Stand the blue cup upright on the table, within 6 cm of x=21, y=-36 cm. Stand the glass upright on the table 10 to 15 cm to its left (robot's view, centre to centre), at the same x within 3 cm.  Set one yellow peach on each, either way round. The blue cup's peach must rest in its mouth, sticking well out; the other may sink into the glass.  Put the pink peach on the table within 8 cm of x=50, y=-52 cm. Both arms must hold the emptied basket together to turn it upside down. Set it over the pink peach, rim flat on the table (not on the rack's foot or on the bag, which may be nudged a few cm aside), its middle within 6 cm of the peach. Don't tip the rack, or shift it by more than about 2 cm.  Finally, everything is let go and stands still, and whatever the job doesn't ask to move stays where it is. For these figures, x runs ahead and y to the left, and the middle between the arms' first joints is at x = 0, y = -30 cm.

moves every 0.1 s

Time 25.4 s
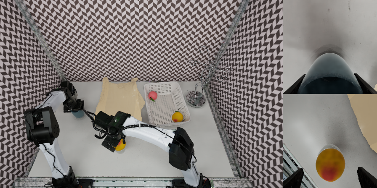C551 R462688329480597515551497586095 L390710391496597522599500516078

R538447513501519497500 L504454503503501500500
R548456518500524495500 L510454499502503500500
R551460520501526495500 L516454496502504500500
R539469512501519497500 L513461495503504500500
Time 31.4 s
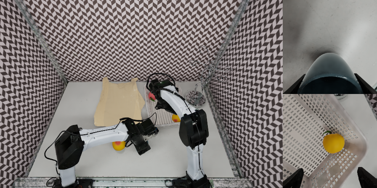C551 R542691373543589512575471441095 L498710328519598510548500412078

L505495500502501497500
L505493500502501497500
L504493500502501497500
L504493499502501497500
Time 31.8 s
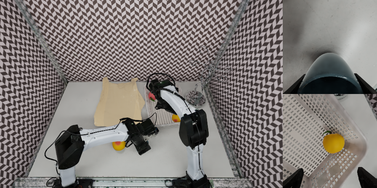C551 R542691373543589512575471441095 L499711328520598510548500412078

L504493499502501497500
L503493499502501498500
L503492500502501498500
L502492501
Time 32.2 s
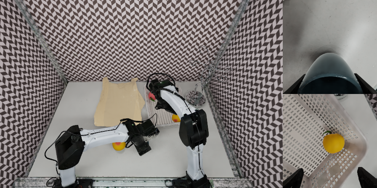C551 R542691373543589512575471441095 L499711328520597510547500412078

L501492502
L501493501
L501494501
L501497501
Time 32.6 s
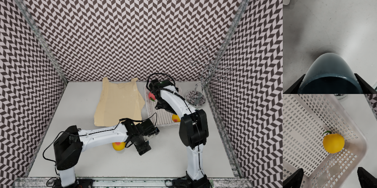C551 R542691373543589512575471441095 L500709328522597512547500412078

hold
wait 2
R500501500 L500504500
R500502499 L500507500
R500502499 L500510501
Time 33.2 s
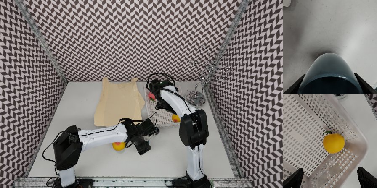C551 R542692373543589512575471441095 L500709328522597512547500412078

R500502498500501501500 L500513500
L499512500
L499513500
L499515500
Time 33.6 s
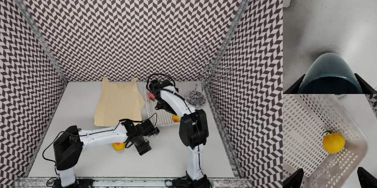C551 R542692372543589511575471440095 L500710328523596513547500412078

L498514499
L498513499
L498512499
R500498500 L498511499
